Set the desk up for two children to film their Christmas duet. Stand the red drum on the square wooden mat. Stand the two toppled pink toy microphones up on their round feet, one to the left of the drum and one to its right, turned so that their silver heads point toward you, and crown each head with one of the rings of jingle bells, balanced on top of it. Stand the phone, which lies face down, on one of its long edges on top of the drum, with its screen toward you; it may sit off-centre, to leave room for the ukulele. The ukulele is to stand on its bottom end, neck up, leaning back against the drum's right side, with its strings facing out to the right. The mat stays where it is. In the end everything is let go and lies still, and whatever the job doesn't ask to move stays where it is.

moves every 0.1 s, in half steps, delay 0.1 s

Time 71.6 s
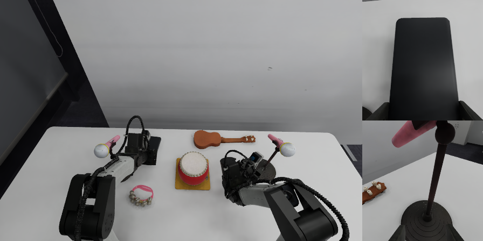C547 R584680354578520559561494421044 L460693372514579559598496482075

R451486512493462493500 L542422455500540492490
R449482512494460493500 L545414452500542492490
R446482513494456491500 L548412445500546490490
R451484512494462493500 L543422450500540490490
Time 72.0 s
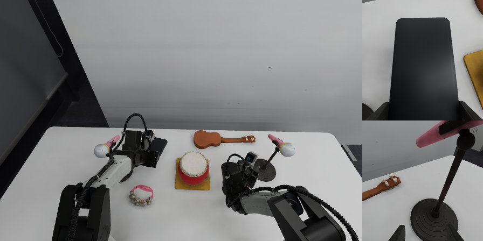C547 R578678353568520571573487433044 L465686365526581552594492466075

R447480513496458491500 L548418443500544490490
R445480511496456491500 L550418437498546488490
R451484508498460490500 L545424442498542490490
R447480511498458488500 L552420436498546488490
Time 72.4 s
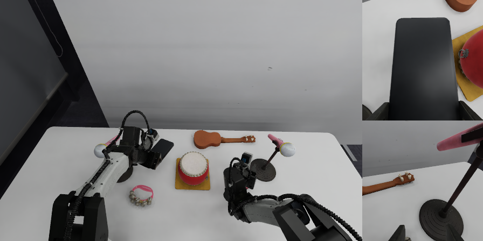C547 R572677353555521581583480448044 L470678359537582544586488451075

R445478509500454488500 L557418427497548486490
R451478508500460490500 L550426433497542486490
R449476508502456487500 L556422425495546487490
R445476509503454485500 L561418418495550485490
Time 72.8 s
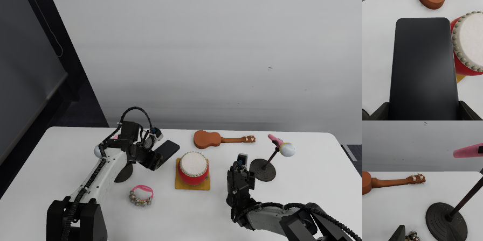C547 R568675352543520588589474463044 L474671354545582534577483438075

R451480508503458487500 L554426426495544487490
R446474507505456485500 L550434426495542485490
R444470505505450483500 L544442426491538486490
R441466502506446480500 L536452437493530487490
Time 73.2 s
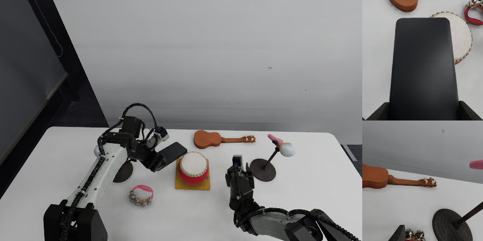C547 R562674352528520594592466480044 L479663348552582524565480426075

R439466502508442478500 L531462451496522489490
R441468502509442476500 L523476461496516489490
R441470500511440473500 L519478465496512489490
R438468498513440473500 L520476469498510488490
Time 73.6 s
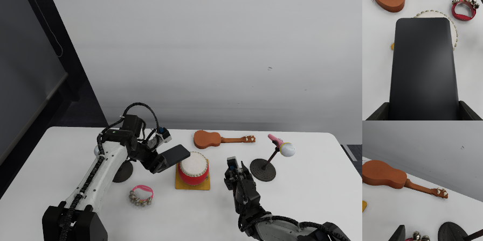C547 R556672351507519598590456502044 L481661345555582519559479422075

R436464497515438472500 L519476472498510490490
R434462495517438474500 L518476476498508490490
R433464493517438474500 L512478481501506494490
R433468491517438474500 L508482488503502495490
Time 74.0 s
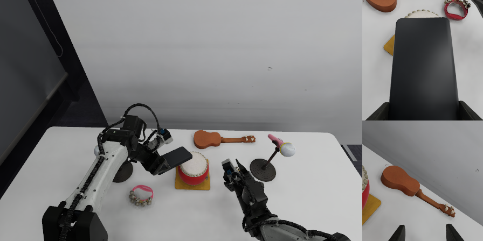C547 R550669350485516598581445521044 L483660342558580515556475421075

R432470489517438474500 L503488493
R432470487519438474500 L500496500
R430468488521436473500 L498504502
R431464490523436475500 L498506502
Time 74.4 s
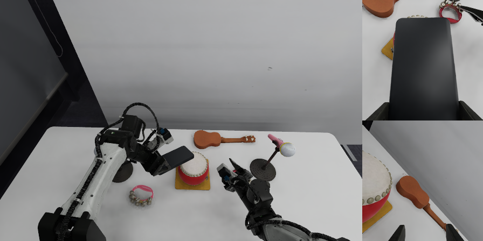C547 R544668348463514592566435537044 L484657341560579516554476420075

R431460494526438476500 L498506502
R431462494526438476500 L498506502
R433470491524438477500 L498506502
R435472491526438478500 L498506502
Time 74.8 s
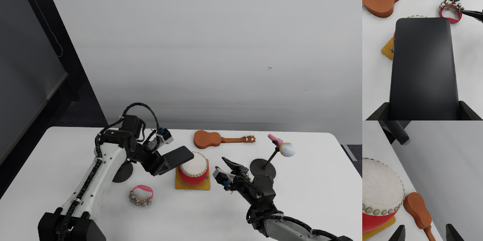C547 R536664346442511581548424544044 L484657341560579516554476420075

R436476488526440478500 L498506502
R438478488526440478500 L498506502
R440476488527440480500 L498506502
R444478487527440482500 L498506502
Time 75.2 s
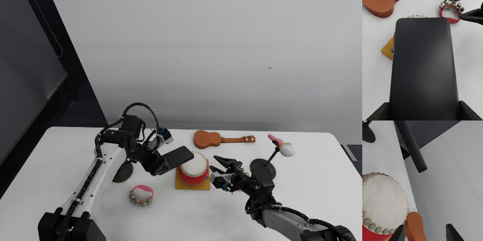C547 R529660345425509565528415544044 L484657341560579516554476420075

R446486486525442483500 L498506502
R460494486518456488500 L498506502
R465496487516460489500 L498506502
R469496488514462489500 L498506502
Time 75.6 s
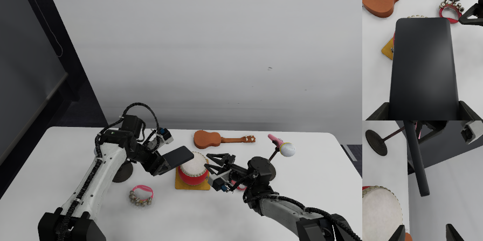C547 R523658344413508548513408538044 L484657341560579516554476420075

R468494492512462489500 L498504502
R472498493509468492500 L498504502
R474504491507470493500 L498504502
R474506491505470493500 L498504502
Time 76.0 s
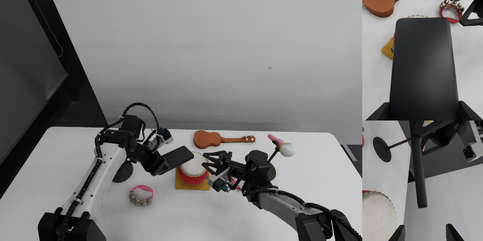C547 R520656343408509538504405531044 L483657341559579517555476420075

R472502491507470493500 L498504502
R474500491505470495500
R478504490501476496500
R484508493498482498500
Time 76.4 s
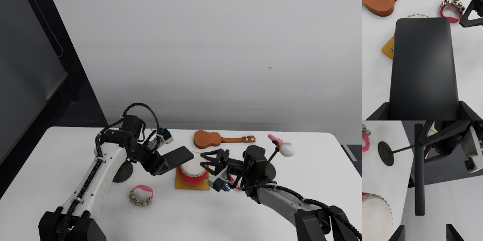C547 R518655343405510531498403526044 L483657341559579516555476420075

R486508493496486499500
R489506494496486501500
R489506496494488501500
R489506496494488501500
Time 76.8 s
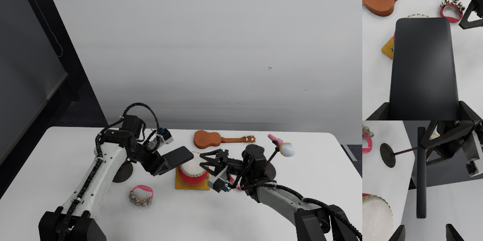C547 R517656343405511529497403525044 L483657341559579516555475420075

R491504498496490501500
R493500497498492500500
R497500496
hold
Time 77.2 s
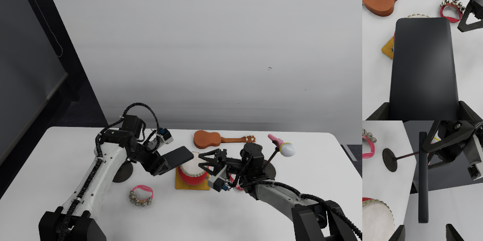C547 R516656342404511524496404527044 L483658341559579516555475420075

hold
hold
hold
R487504505
R473506506
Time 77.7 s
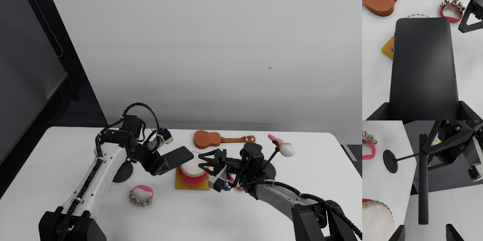C547 R516656342403511523496404527044 L483658341559579516555475420075

R453506512
R451500522502506502500
R461492530505512503500
R470486533505514503500
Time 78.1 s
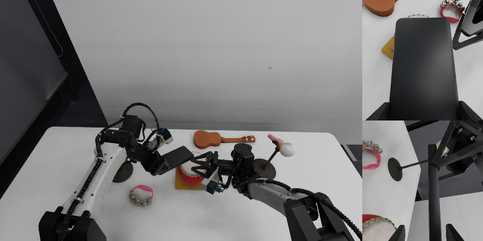C547 R508660340402512517493405530044 L483657341559579516555476420075

R474484534507514505500
R476482533507514505500
R482484530507514505500
R489482527505514505500
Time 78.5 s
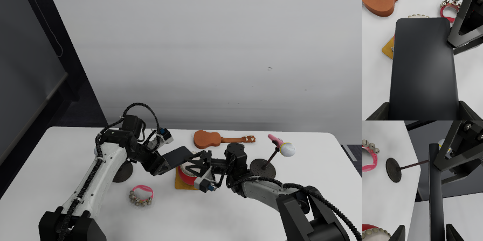C547 R503660342402513517493405529044 L483657341559579516555476420075

R491482526507512505500
R489482527507512505500
R487484525505512503500
R487484525505512503500
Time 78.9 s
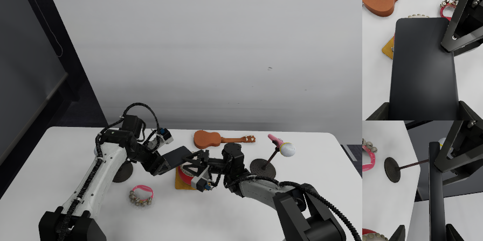C547 R501660343402513518493405529044 L483658341559579516555476420075

R493482524505512505500
R499484525505512503500
R502486522505512503500
R502484520505512505500
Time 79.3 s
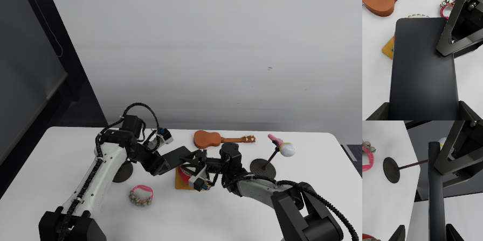C547 R499660343403513518493404529044 L483658341559579516555476420075

R502484520505510503500
R502484518505510503500
R501486516503508504500
R502490512503506504500
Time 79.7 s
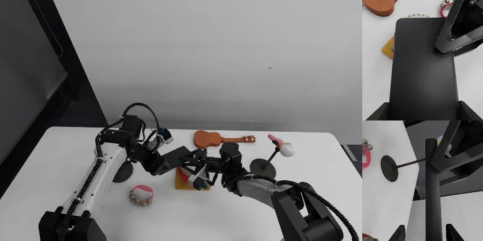C547 R499659344403512521494404528044 L483658341559579516555476420075

R502492508
R501496504
hold
hold
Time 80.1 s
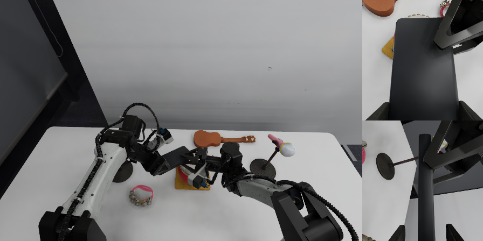C547 R499658345403510523496404527044 L483658341559579516555476420075

hold
hold
R500500500500500500460
R500500500500500500460
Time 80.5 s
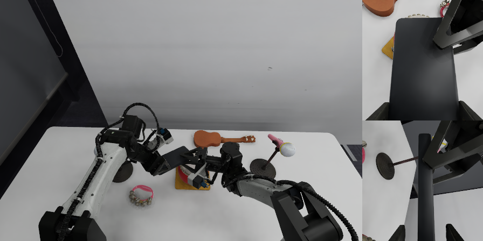C547 R499658345403510523496404527034 L483658341559579516555476420075

R500502500500500500476
R500502500500500500486
R500500500500500500486
R500500500500500500486
R500502500
R500500500
hold
R500500500
L502500500500500500520
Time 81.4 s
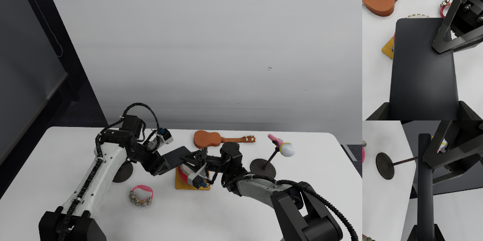C547 R499658346403510523496404527015 L483658341559579516555476420075

L502500500500500500520
L500500500500500500518
R502496498
R501494496 L499502494
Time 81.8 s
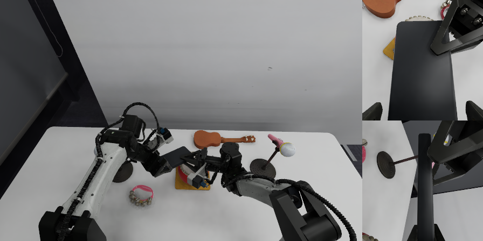C547 R499659346403511524496404528015 L483657342559579517555476420093

R501494496 L499502494
R501494496 L488486490
R501494496 L475470489
R502494498 L459452480498496500500
R502494498 L442436477500492502500
R501494496 L447460470501478504500
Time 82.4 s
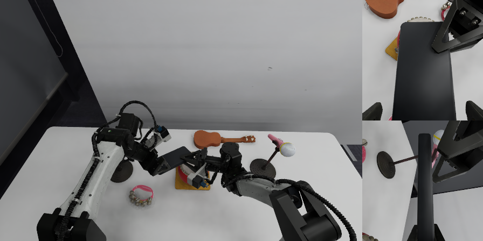C547 R499659346403511524496404528015 L480654342559578519556476421093

R499494496 L458486464502468508500
R516486509492504500490 L465506460502458510500
R535478519483508497490 L462522473500448512500
R552468532471512496490 L464526493505444513500
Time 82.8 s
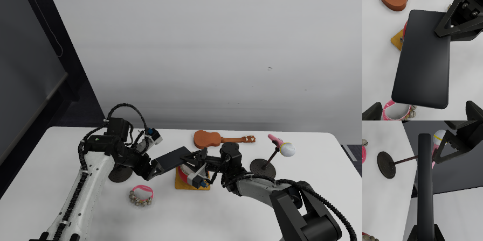C547 R500659346404512524496405530015 L475653336555579525567476430093

R567456548462516495490 L466526503507444515500
R552462536467510497490 L471514510509454513500
R551470528460508496490 L472512514511454512500
R551478522454508495490 L472514514511450512500
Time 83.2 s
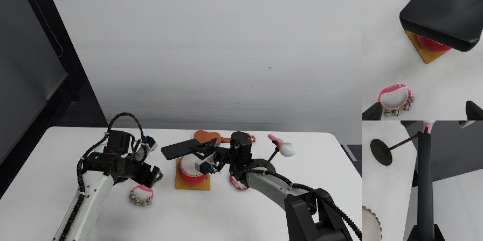C547 R509653355407517533498409541015 L472658333545582535582478447093

R544482516458504496490 L478512511509458513500
R546476517456506495490 L478512511509454513500
R544478514452506494490 L475514515509448514500
R539478512445506489490 L476524513507442515500
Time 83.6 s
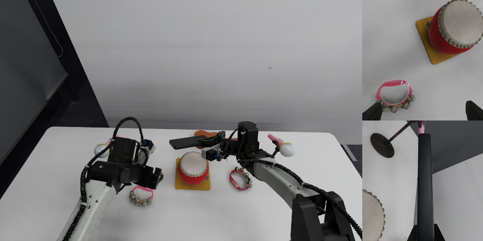C547 R517650361411527536499418557015 L472663332535584541591481463093

R537492511442506485490 L476524513507436515500
R525520503435506481490 L477524517509434514500
R517548494430506478490 L475522517509432514500
R507560482428508476490 L475520519511430516500
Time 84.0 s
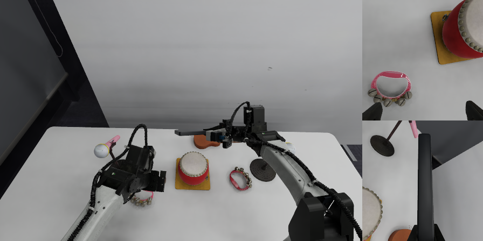C547 R522641366415539535498431572015 L473670330520588543598485484093

R498556472430508476490 L476522521509428516500
R483552457432508477490 L475530519508428519500
R468550445430508479490 L475532517506430519500
R456554434429510482490 L475530515506430521500
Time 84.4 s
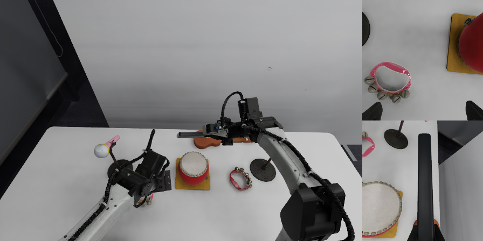C547 R522645365422557527496453588015 L474675330503590544599491512093

R451556430427512484490 L474528513507432523500
R451560432429516484490 L476524511507432523500
R453558438432516485490 L478512511509436525500
R466546456447514488490 L478494511510450520500
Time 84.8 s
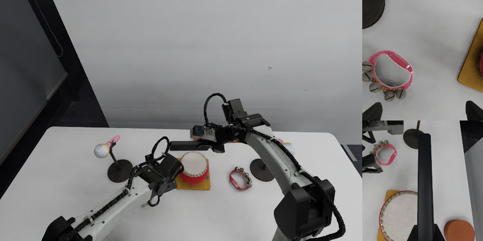C547 R514650356429569514498479598015 L475684330485591539592499539093

R480548480460510492490 L475494507509454523500
R491548498470508494490 L472494504507458525500
R493548506475504497490 L476498503503462526500
R495538503481502498490 L475500499502462528500
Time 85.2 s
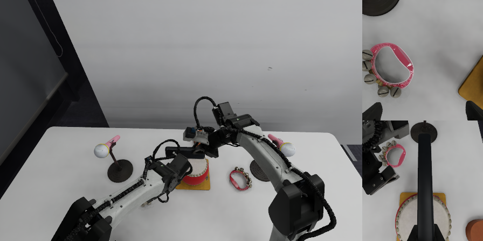C547 R510656354433574507503494600015 L476687331473590534582503557093

R496522499486500501490 L475498499502464528500
R495510495488498502490 L475496499502466528500
R495508495490498502490 L473492497501472526500
R493508493490498502490 L471490496501476526500
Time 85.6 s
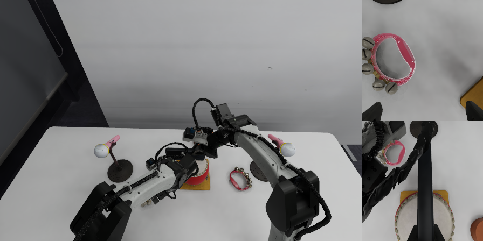C547 R510658354434575505504497600015 L478691331464590526571508570093

R493508493490496502490 L473490495501476526500
R494510493490498502490 L474492495500478529500
R496510493490498502490 L473488495499482527500
R496504489493498504490 L471482496501490524500
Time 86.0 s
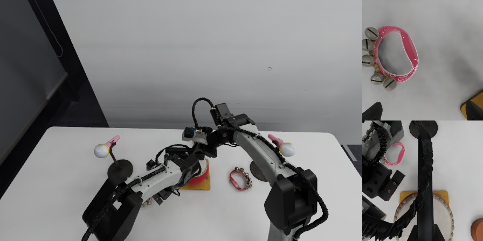C547 R510659355434575504504498600015 L478693331459589520561511578093

R496500491495498503490 L469476496501496524500
R494496493 L469476498500500522500
R497498496 L471476500500500522500
L471478498500502522500
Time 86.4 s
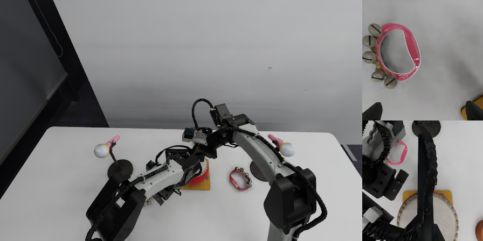C547 R510660354434575502504501600015 L478693331457588518558512581093

L473480497500502520500
L475484497500502518500
L483488497498502513500
L489494498500502508500
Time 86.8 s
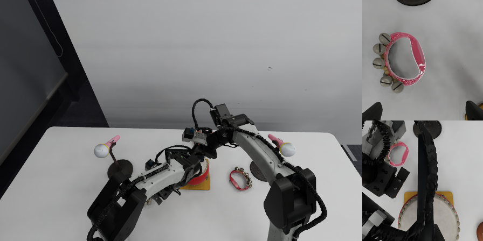C547 R510660354433574501504501600015 L475691331451585519557515581093

L496498499
hold
hold
hold
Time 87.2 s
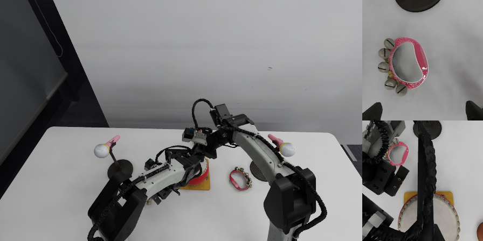C547 R510660354433574501504501600015 L474691331448584519557517580093

R502512502 L498510500500500498460
R503524504502498498490 L492518502500500498460
R503534504 L487530505500500498460
R503542504 L481542506500500498480
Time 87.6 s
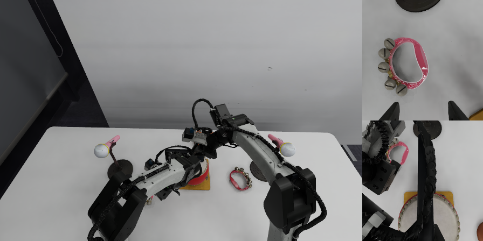C547 R510660354433574501504502600015 L474691331448583519557517580050

R503546504 L476554513500502498489
R501544506 L473558520
R502534508 L482546520
R500524508506498499490 L486542521505502495500
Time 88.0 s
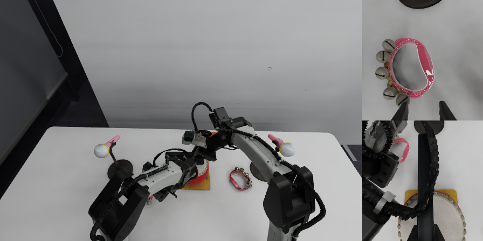C547 R510664353434575500504504600015 L470697330447583517557520580035

R501518506506498499490 L488538523507502494500
R501518504 L484538520505502495500
R501518504 L483536518
R503518504 L487532517503502495500
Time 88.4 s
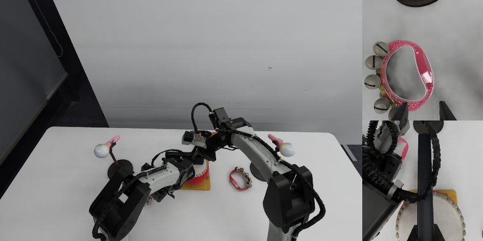C547 R510665354434575500504503600015 L468701332448583517557519580035

R503514504 L489530517
R501508504 L489528515
R501504504 L486528513
R502504502 L486528513
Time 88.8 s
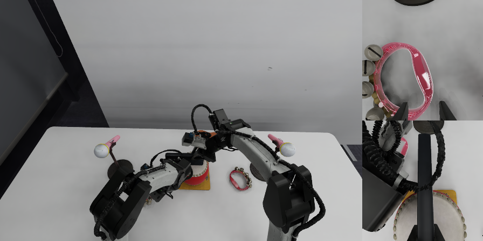C547 R509667354433575501503502600015 L467704333448584518558519580035

R504504501 L488526513
R504502499 L490522512
R504502499 L494516509
R504502499 L494514509
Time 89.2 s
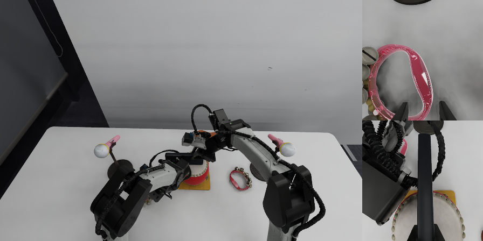C547 R509667354433575501502501600015 L466706333448584518558519579035

R504502499 L493512507
R504502499 L493512507
R504502499 L495510507
R504502499 L499506506
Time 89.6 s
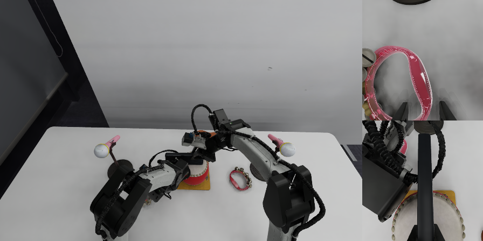C547 R509667354433575501502501600015 L465707334449584518558518580035

R504502499 L501504504
R504502499
R504502499
hold
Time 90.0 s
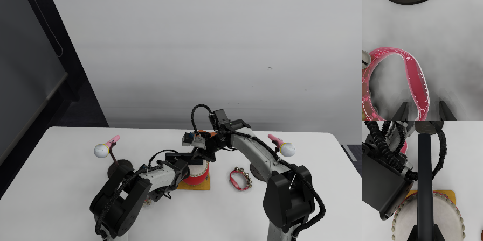C547 R509667354433575501502501600015 L466707334450584519558517579035

hold
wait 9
R502502500500500498528 L500500498500500500465
R502502500500500498528 L500500498500500500465
R500500500500500498522 L500500498500500500485
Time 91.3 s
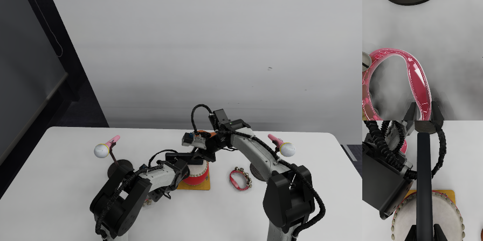C547 R510667354434575502503500600029 L465707334449584519558517579016

R497498496 L500500500500500500485
R495496497 L500500500500500500485
R493496495
R507480496 L500478498
R522464496 L500456498
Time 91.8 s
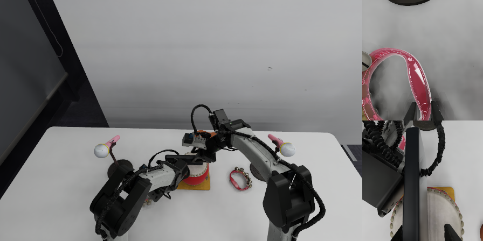C547 R510668354436576502503500600041 L465707334449584519558517579015

R536444497 L497420495502506500490
R545428499501498506500 L494384493504512499490
R540426496501498506500 L493364495508520498490
R534430489501496506500 L490366492506528499490
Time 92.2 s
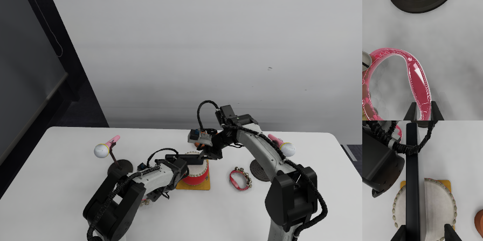C547 R517662356437577503505501600041 L464700333450584521560517578015

R527438484500494508500 L484380483503532504490
R530426508501502506500 L477372476503540505490
R536412536503508505500 L474358473506546507490
R536448556505512503500 L474360475507546507490
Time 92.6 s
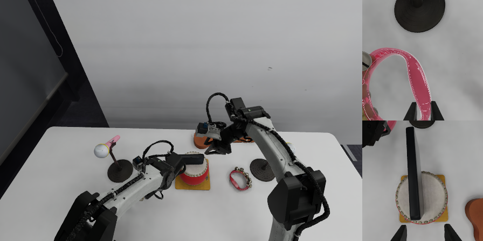C547 R524652358437577506506498600041 L462684331455584530571513570015

R536508556500514498500 L475370479506544507490
R534558548495514495500 L478386482504542507490
R523556540497510495500 L483414487501532506490
R523556554501512494500 L479412486505530503490
